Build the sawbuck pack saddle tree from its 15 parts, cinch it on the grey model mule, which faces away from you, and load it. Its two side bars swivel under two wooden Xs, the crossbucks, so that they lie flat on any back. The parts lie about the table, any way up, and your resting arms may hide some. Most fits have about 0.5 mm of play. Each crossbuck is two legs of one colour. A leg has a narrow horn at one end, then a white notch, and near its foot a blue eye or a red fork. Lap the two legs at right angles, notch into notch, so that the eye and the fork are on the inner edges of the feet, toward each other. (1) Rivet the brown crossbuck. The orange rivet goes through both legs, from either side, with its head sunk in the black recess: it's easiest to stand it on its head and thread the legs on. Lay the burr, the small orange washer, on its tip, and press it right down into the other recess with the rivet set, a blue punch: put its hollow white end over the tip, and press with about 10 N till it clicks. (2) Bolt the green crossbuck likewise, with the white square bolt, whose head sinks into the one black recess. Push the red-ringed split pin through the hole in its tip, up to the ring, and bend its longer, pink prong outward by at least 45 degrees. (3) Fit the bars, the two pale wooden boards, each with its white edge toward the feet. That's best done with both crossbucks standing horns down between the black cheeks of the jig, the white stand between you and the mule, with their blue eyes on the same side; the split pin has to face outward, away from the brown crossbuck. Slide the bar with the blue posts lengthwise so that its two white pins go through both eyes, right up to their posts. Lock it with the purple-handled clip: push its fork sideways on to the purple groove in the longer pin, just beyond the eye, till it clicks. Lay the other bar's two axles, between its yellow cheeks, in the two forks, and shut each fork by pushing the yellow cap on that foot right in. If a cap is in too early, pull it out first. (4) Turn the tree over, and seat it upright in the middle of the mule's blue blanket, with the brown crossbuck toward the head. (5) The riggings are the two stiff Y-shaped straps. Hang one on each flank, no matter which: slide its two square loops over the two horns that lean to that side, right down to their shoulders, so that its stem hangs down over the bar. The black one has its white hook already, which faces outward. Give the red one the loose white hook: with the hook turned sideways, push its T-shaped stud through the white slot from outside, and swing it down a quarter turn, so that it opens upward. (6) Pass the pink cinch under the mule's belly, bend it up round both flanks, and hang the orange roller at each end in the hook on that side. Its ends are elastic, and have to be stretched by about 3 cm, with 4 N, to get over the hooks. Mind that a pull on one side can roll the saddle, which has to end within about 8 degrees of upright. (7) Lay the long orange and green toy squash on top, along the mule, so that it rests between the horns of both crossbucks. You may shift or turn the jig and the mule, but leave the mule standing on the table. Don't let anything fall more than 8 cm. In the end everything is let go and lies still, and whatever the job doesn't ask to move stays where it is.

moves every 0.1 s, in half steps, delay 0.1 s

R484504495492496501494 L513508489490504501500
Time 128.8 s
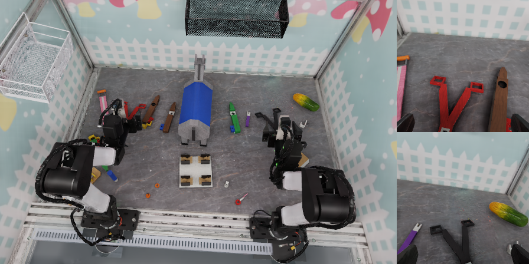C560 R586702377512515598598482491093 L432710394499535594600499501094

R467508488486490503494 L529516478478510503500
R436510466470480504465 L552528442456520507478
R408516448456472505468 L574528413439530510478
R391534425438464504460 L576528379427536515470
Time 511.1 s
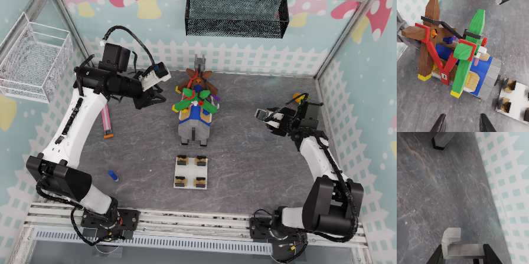C560 R568694381458555572530433568037 L479659373564570531536508407032

R349420486552462527490 L605500415461414483500
R354418468550462529490 L601494417490422467500
R359418455548460531490 L603482429519430451500
R370420439544460533490 L595474459538446441500
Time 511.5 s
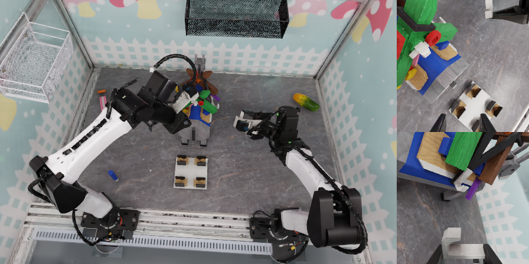C560 R543688374437536569522424561037 L498670355551580532562491422032

R381418432540462535490 L598454491548458433500
R412424444534470532490 L582438531542468439500
R435430460530478526490 L569430549535476448500
R467444486523490520490 L557420548525486456500
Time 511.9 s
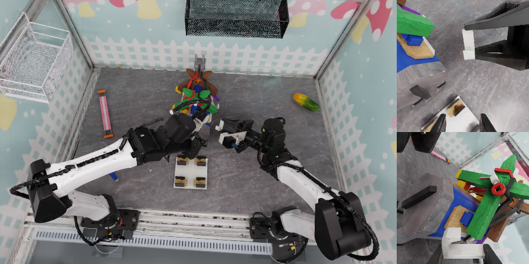C560 R525683362420519557519418555037 L509678348555567550573491432032

R482458499517496515490 L547436537520492467500
R495468508511500511490 L534448522514496475500
R495472510509502509490 L523446514513498479500
R497476510509502509490 L519448509511500481500
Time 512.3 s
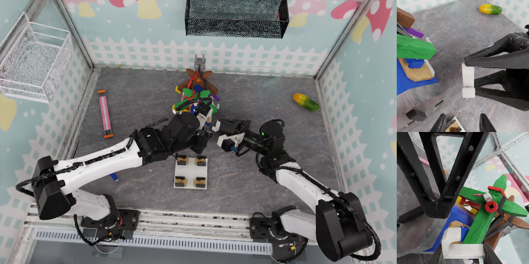C560 R522679360417513554520417551037 L513676352557560556575489434032

R497476510509502507490 L517450507511500481500
R497480510509502507490 L517450507511500481500
R497486508506502506490 L517450507511500481500
R499492508 L512454505509500483500
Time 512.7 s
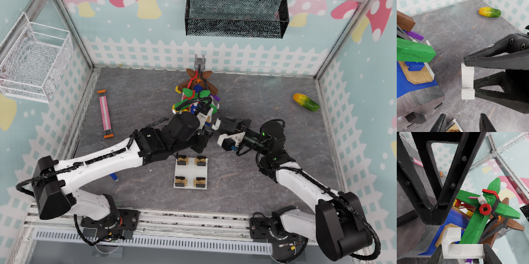C560 R522677360417509555523416549037 L514675353558558556575489434032

R500494506 L510460503507500487500
R502498504 L506468502505500490500
L504474500503500492500
L502476498504500494500
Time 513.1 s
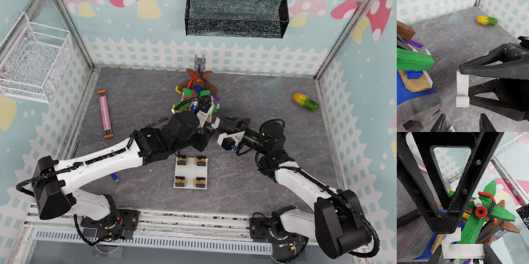C560 R521676360416507555524415548037 L515672354561555558574487435032

L500482498
L500486498
L500494500
hold
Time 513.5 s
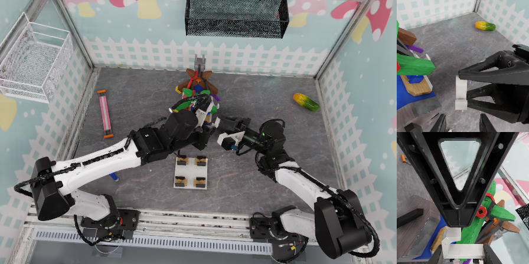C560 R521676361417507555524415548037 L515669354562552559574486435032

L500504500
L498506498
L500506498
L498506500
L498506500
L498506500
L500506498
L500506498
L500506498
L498506500
L505510508
L513516515
L519520519498502504500
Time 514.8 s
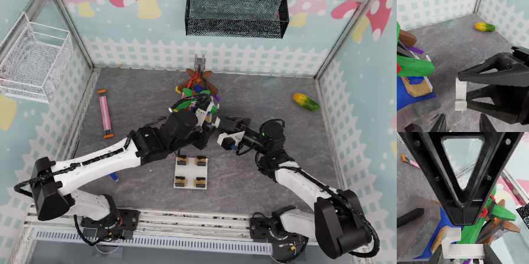C560 R521676361417507555524416548037 L515669354562552559574486435032

L526524522
L526520522
L523510520
L521502519
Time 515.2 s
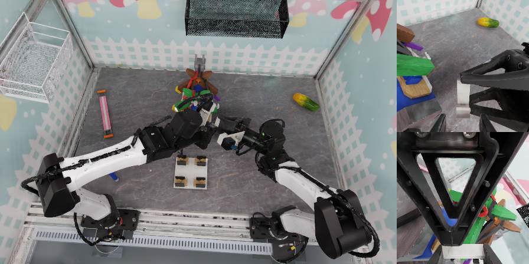C560 R521676361417507555524416548037 L517673356560555559575487435032

L521500519
L523502518
L525504518
L521504515
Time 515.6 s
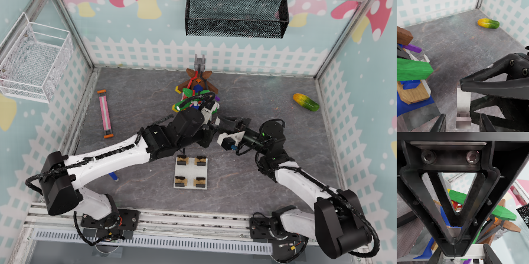C560 R521676361417507555524416548037 L519674358560554559575487435032

L517500511
L513498509
L511496507
L511498507
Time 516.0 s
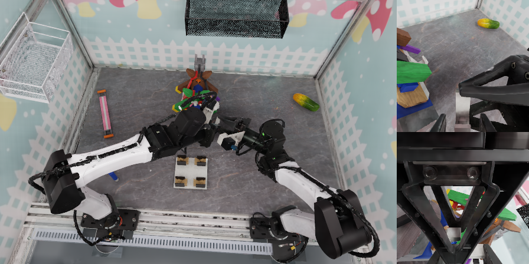C560 R521676361417507555524416548037 L520675358560554559575487435032

L511498507
L511498507
L508500503
hold
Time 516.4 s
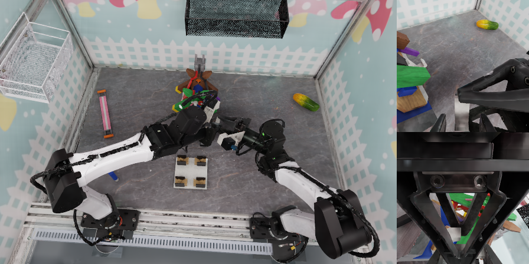C560 R521676361417507555524416548037 L521674359561553558574487434032

hold
hold
hold
L500500500500498500468
